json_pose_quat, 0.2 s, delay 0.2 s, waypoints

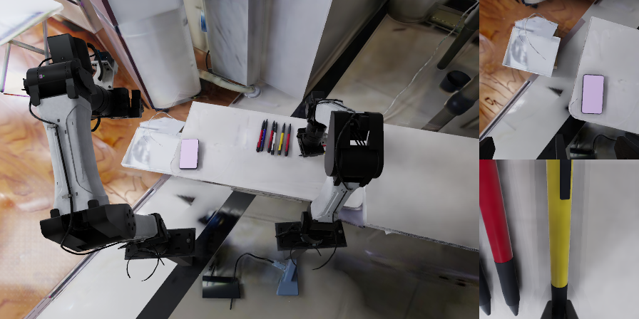R 276 -259 17, -2 1 -100, -100 -7 2, 9. L 280 269 304, 47 -2 -88, -1 -100 2, 95. Camera -159 -13 841, 46 -1 -89, -5 -100 -1
{"right": {"position": [0.276, -0.259, 0.017], "rotation": [0.001, 0.731, -0.682, -0.011], "gripper": 0.009}, "left": {"position": [0.280, 0.269, 0.304], "rotation": [0.009, 0.970, -0.004, 0.242], "gripper": 0.095}}

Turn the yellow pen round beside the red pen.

{"right": {"position": [0.286, -0.269, 0.015], "rotation": [-0.001, 0.733, -0.681, -0.007], "gripper": 0.003}}
